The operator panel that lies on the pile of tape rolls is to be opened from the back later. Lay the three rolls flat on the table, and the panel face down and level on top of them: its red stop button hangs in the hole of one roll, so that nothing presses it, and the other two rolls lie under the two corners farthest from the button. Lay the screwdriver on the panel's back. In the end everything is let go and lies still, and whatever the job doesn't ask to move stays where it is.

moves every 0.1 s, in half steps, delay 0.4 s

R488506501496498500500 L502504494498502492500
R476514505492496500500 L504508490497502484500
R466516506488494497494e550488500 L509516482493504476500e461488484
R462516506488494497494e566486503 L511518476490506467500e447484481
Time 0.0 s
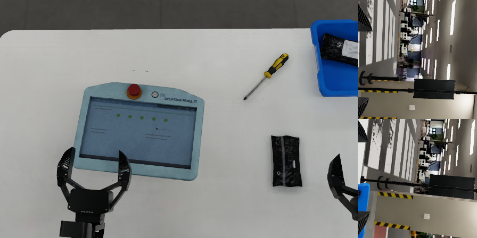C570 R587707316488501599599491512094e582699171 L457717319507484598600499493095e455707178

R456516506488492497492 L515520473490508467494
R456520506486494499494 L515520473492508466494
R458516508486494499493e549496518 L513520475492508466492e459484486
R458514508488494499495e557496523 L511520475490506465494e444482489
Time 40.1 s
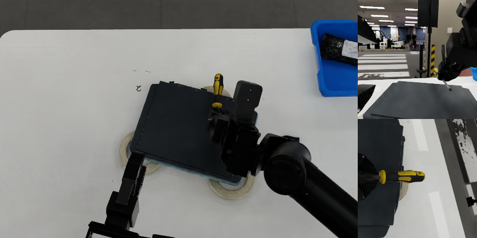C570 R519757346483578561597525495005e594703255 L478736315524521595495598480065e398687232

R487548485
R494542494
R498522500500500500538
R498508500500500500538
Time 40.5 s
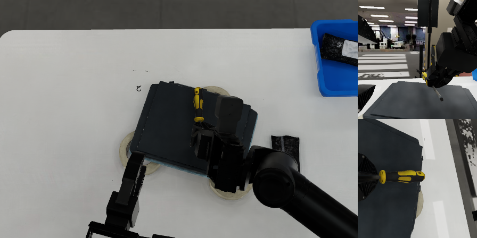C570 R511759339478578559597526502005e593704253 L478736315524521595495598480065e398687232

R500502500500500500533
R500504500500500500515
R500478496500500500505
R502450492
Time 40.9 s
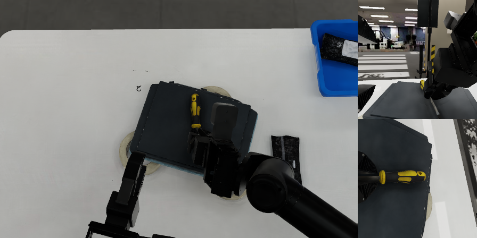C570 R510765338478578558597526503027e591705252 L478736315524521595495598480065e398687232

R506428492502498502506
R514424497502498502505
R518424497
R510446500
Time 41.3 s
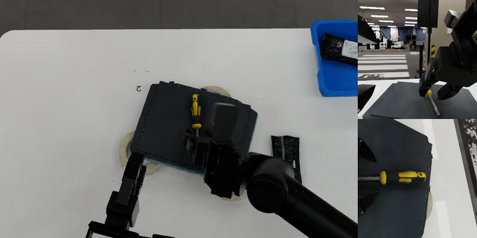C570 R510763337478579558597525502042e592705252 L478736315524521595495598480065e398687232

R518454501502500500514e512496497
R526458499500500500514e516496495
R528456501502500500511
R524464501502500500505
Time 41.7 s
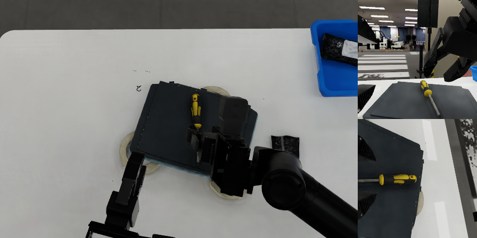C570 R513748336477578558596526503046e597703253 L478736315524521595495598480065e398687232

R518470499
R512480501 Le500504490
R510484502500500500506 Le500504490
R510484500500500500506
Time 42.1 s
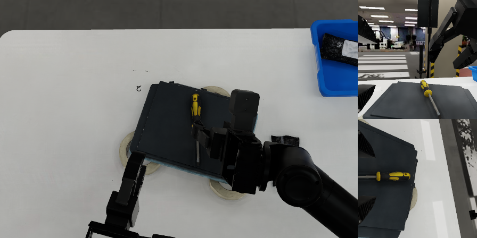C570 R517741335477578558597526503059e600702253 L478736315524521595495598480065e398687232

R512482503500500500505
R510484500
R510484502
R508486500
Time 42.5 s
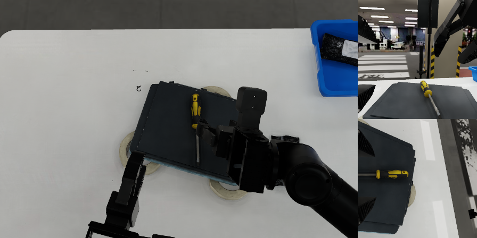C570 R520738335477578558596526502062e602701253 L478736315524521595495598480065e398687231

R506490502
R504494502
R502496500
hold
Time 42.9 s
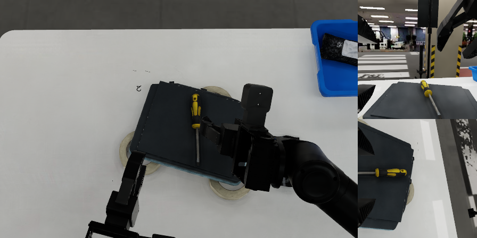C570 R522735335477579557596526502065e603700253 L478736315524521595495598480065e398687231

hold
hold
hold
hold
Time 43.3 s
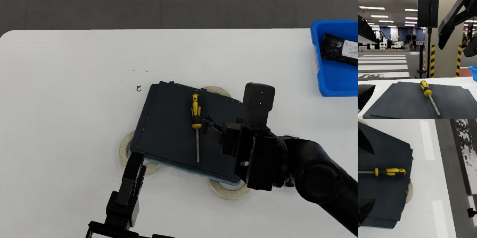C570 R522734335477578558596526502065e604700253 L478736315524521595495598480065e398687231

hold
hold
hold
hold
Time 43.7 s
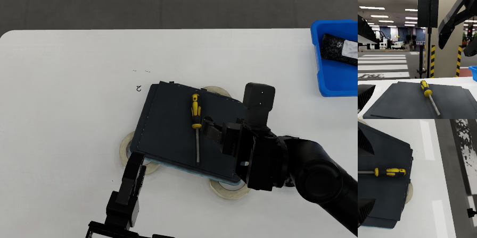C570 R522734335477578558596526502065e604700253 L478736315524521595495598480065e398687231

hold
hold
hold
hold
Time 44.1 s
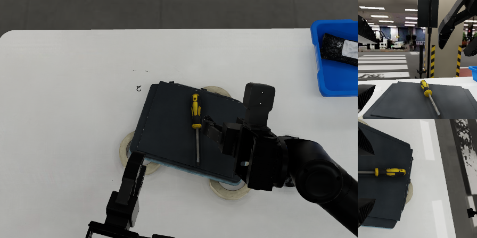C570 R522734335477578558596526503065e604700253 L478736315524521595495598480065e398687231

hold
hold
hold
hold
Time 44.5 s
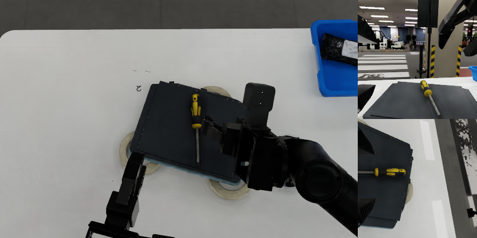C570 R522734335477578558596526503065e604700253 L478736315524521595495598480065e398687231

done
